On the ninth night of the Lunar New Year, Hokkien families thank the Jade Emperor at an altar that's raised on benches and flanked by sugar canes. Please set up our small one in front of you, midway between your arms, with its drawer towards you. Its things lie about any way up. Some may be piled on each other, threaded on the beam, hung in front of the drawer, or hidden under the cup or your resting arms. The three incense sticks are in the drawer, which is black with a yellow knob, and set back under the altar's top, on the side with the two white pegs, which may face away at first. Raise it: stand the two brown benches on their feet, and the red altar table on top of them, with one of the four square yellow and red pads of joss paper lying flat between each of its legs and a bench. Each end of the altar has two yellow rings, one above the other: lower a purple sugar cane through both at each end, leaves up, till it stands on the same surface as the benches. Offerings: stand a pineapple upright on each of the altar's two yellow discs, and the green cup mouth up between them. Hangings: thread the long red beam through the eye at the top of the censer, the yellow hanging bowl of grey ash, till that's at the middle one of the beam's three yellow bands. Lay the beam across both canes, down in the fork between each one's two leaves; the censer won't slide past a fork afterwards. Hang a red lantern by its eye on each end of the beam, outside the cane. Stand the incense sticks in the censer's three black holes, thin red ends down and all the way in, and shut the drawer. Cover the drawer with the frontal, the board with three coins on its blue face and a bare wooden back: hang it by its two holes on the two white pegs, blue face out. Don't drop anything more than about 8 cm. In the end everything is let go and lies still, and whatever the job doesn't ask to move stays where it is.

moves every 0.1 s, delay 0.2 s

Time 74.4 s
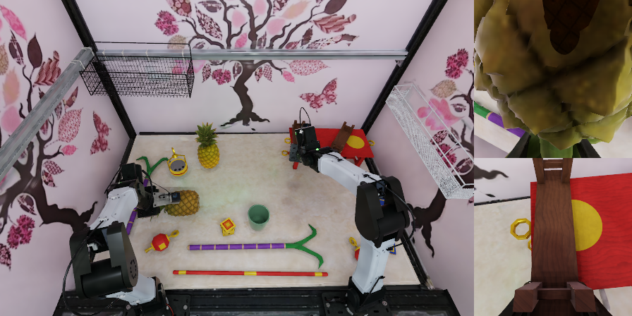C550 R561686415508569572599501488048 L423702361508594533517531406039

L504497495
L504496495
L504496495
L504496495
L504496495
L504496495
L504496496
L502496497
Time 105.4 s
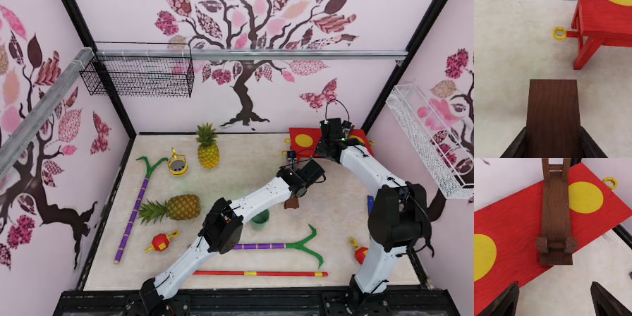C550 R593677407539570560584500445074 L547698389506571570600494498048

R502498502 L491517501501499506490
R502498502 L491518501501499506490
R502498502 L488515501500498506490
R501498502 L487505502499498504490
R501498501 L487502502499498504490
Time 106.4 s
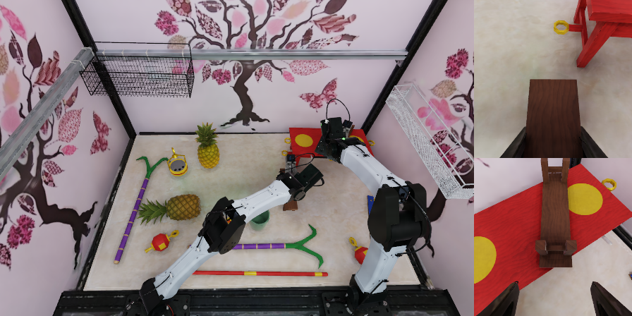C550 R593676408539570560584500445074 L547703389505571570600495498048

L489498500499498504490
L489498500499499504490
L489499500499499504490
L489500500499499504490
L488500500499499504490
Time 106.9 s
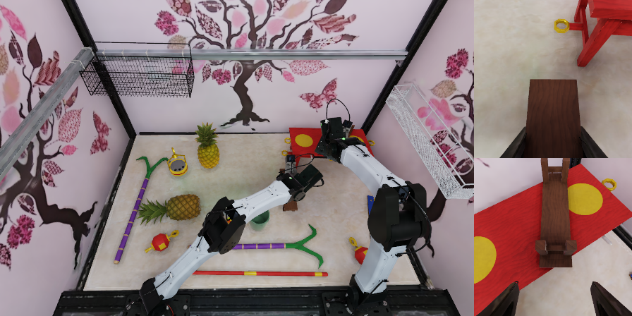C550 R593676408539570560584500445074 L547703389505571570600495498048

L488500500499498504490
L489500500499498504490
R502503502 L488502500499499504490
R504507505 L488504500499499504490
R507513511 L487507500499498504490
R508517515 L487508501499498504490
R505514513 L487505501499498504490
R504510513 L487506501499498504490
R503506513 L487508501499498504490
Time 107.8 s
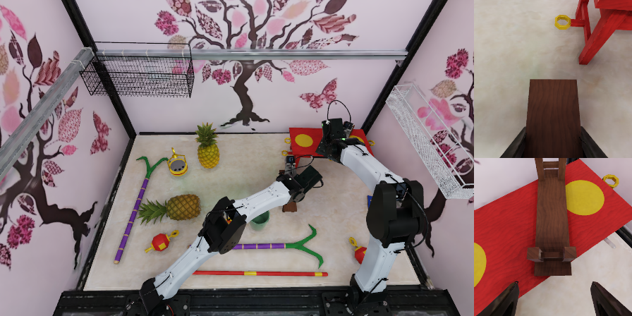C550 R596682410540571558582500443074 L547705389505571570600495498048

R504506513 L486510501499498504490
R504507512 L486509501499498504490
R503507511 L487507502499498504490
R503505510502498500500 L487503502499498503490
R503505510 L487503502499498503490
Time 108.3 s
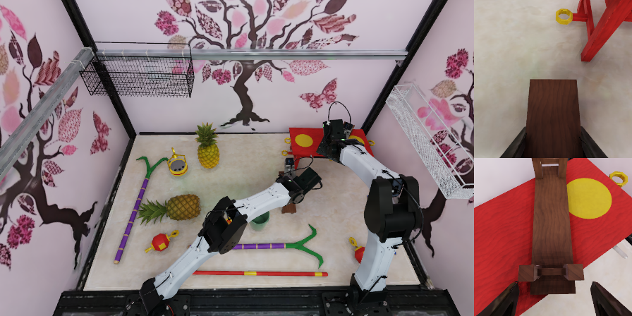C550 R598684413539571558582501443074 L547707389504571570600496498048

R502504508 L487505502499498504490
R502505506500499499500 L487506501499498504490
R501506503 L487507501499499504490
R500504502 L487507500499499504490
R500502502 L487506500499499504490
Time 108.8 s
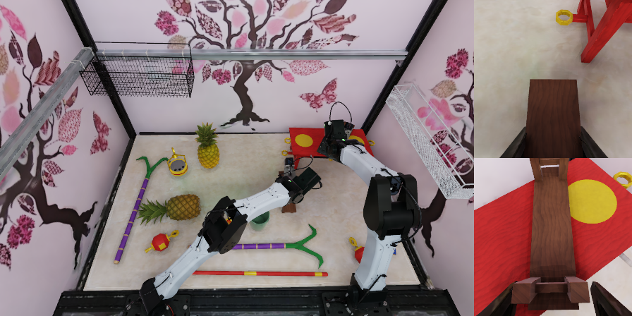C550 R599686416539571559582502443074 L547708389505571570600495498048

R500502502 L488501501499498504490
R500502501 L488500501499498504490
R500503501 L488500501499498504490
R500503501 L488499501499499504490
R500503501 L488499501499499504490
R500503501 L488499501499499504490
R500503501 L488500501499498504490
R500503501 L488500501499498503490
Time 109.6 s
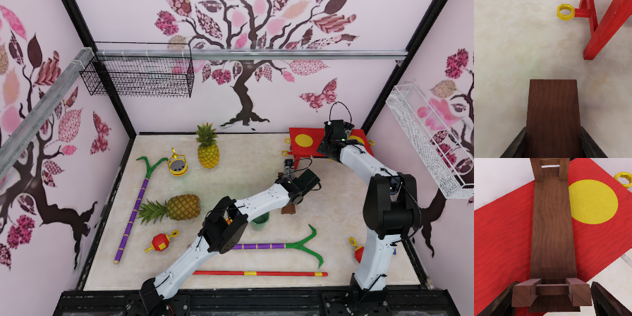C550 R599686416539570560582503443074 L547709389504571570600495498048

R500503500 L489499501499498503490
R500503500 L489500501499499504490
R500504500 L489500500499499504490
R500503500 L490499500499499504490
R500504500 L490500500499499503490
R500504500 L490499500499499503490
R500504500 L490500500499499503490
R500504500 L490499500499499503490
R500504500 L490500500499499503490
R500504500 L490500500499499503490
R500504500 L490500499499499503490
R500504499 L490500499499499503490
R500504499 L490500499499499503490
R500503499 L490499499499499503490
R500503499 L490500499499499503490
R500504499 L491499500499499503490
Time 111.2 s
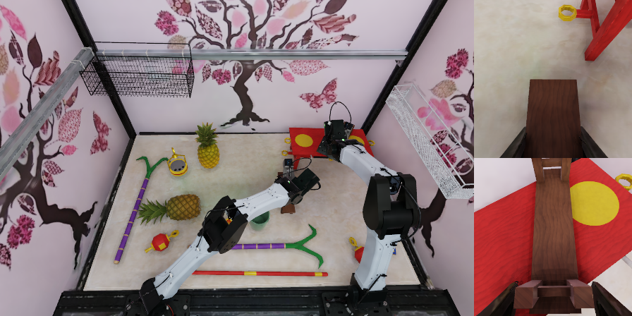C550 R599686416539570560583502444074 L546709389504571570600495499048

R500504499 L491499500499499503490
R500503499 L491499500499499503490
R500503499 L492499500499499503490
R500504499 L492500499499499503490
R500503499 L492499499499499503490
R500503499 L492499499499499503490
R500504499 L492499499499499503490
R500503499499500499493 L492499499499499503490
R500504499499499499493 L492499499499499503490
R500503499499499499486 L492499499499499503490
R500503499499500499486 L493499499499499503490
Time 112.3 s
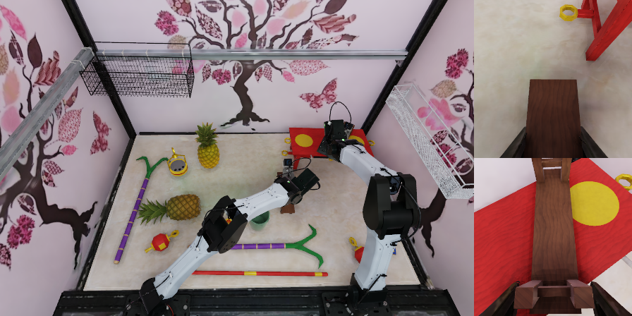C550 R599686416539570560583502444070 L546709389504571570600496499047

R500504499499500499486 L494499500
R500504499499500499486 L496499500
R500503499499500499486 L498499500
R500504499499500499486
R500503499499500499493
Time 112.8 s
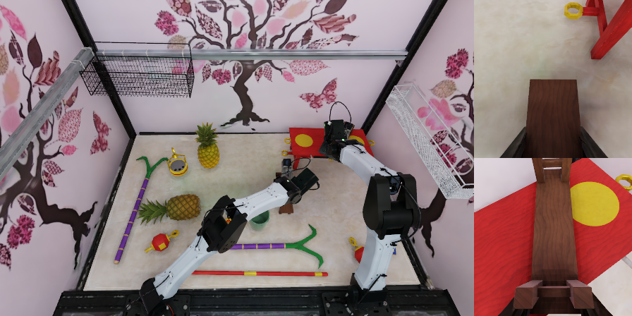C550 R599686416539570560583502444048 L544709389502572569600498500047

R500503499499500499493
R500504499499500499493
R500504499
R500503499
R500504499
R500503499
R500503499
R500503499
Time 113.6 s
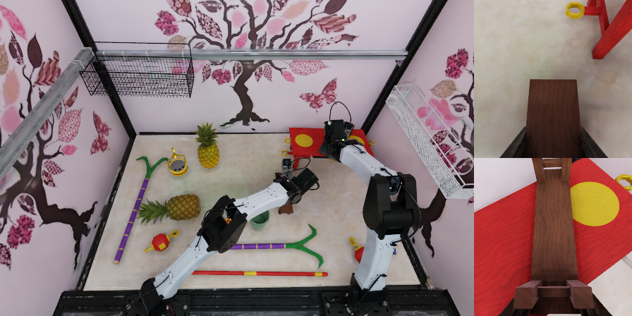C550 R599686416539570560583502444048 L544709389501572569600499500048

R500503499
R500504499
R500503499
R500503499
R500503499
R500504499
R500503499 L500499501501500500527
R500503499 L500499501501500500527
R500503499 L501499501501500500518
R500503499
R500503499 L502501499
R500503499 L502501499
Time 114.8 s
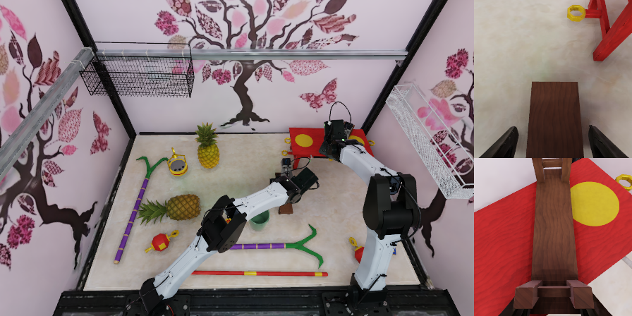C550 R599686416539570560583502444048 L543709390501572570600499500073

R501503499 L502498496
R501503499 L502495493
R501503499 L502487485
R501503499 L503481478
R501499498 L503477474
R501495497 L506476470
R500484494 L505479469499501499500
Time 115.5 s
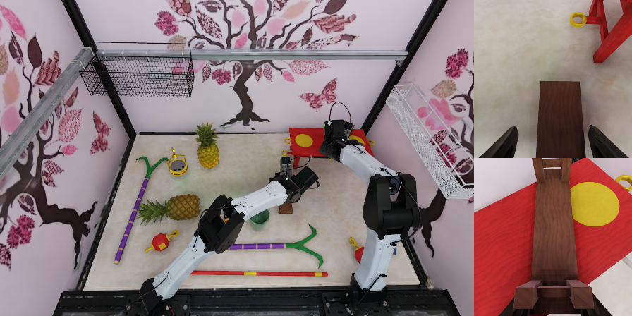C550 R599686416539570560583502444048 L542702386500571570600499501073

R501473491 L502482470
R496463487501500501490 L495481477493501496500
R491454485505501502490 L491478483489502493500
R478447481512501506490 L488475487485505487500
R466441481519502510490 L485475491482506483500
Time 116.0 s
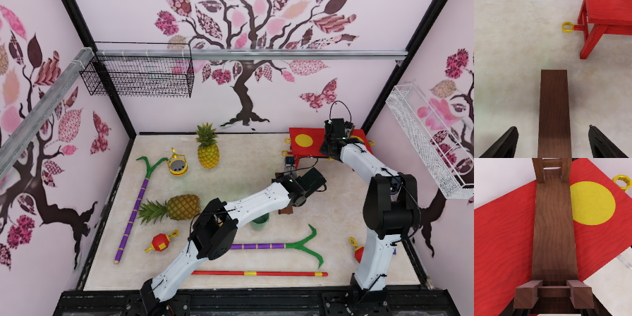C550 R599684414539572557583500444048 L542690377504572569600495499073

R459444480523502514490 L485478493481507481500
R459450483525503516490 L490481493481508481500
R472460490521504514490 L499493490484509485500
R472462492522504516490 L500494488484510484500
R469460492525503518490 L498492488483511483500
